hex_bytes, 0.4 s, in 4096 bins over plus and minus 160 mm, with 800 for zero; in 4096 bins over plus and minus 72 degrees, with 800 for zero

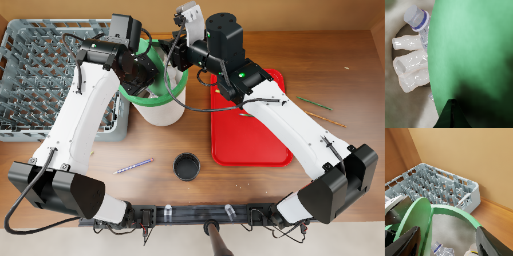R -60 442 380, -74 28 61, 67 23 70, 48. L -132 556 330, 15 92 35, 76 -33 55, 0. Camera 785, 0 95 31, 100 0 0

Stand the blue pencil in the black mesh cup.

7FB8098078007FB7FD79F800800800800800800FFF
